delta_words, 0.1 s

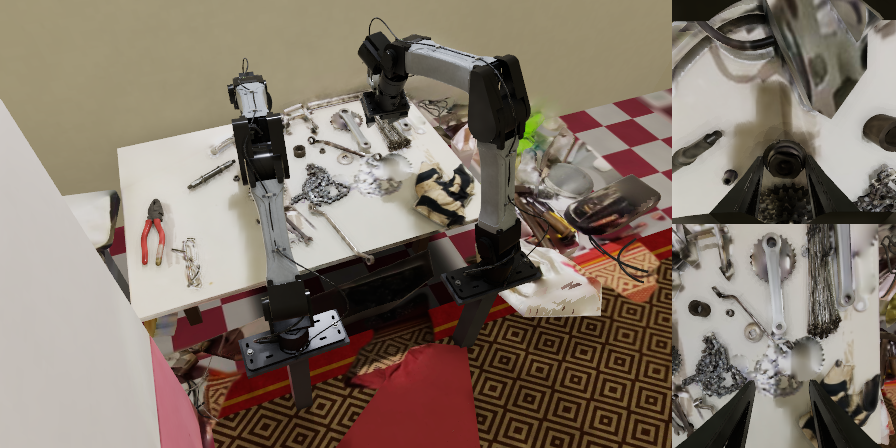R 109 708 965, -10 93 34, 96 0 26, 56. L -206 824 966, -3 98 19, 98 -1 22, 45. Camera 856, 0 75 66, 100 0 0

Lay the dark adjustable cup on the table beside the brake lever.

R right 0 tipaway 0 close 1 L right 1 down 6 away 4 tipaway 0 close 45
